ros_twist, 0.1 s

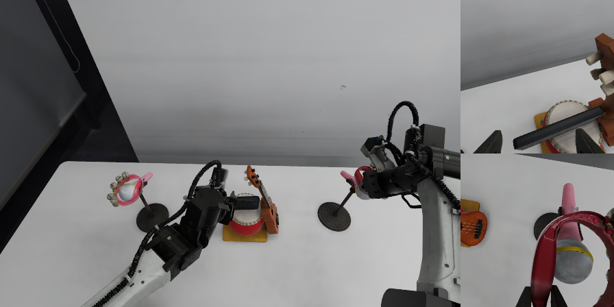R 329 -315 302, 45 9 -89, 19 -98 -1, 17. L 321 79 272, 89 -21 -41, -26 -96 -7, 64. Camera -50 38 840, 67 2 -74, 3 -100 0

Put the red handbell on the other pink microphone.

right_twist: {linear: {x: 0.004, y: -0.003, z: -0.005}, angular: {x: 0.00, y: -0.03, z: 0.03}}
right_gripper: {position: 0.000}
left_twist: {linear: {x: 0.000, y: 0.000, z: 0.000}, angular: {x: 0.00, y: 0.00, z: 0.00}}
left_gripper: {position: 0.065}
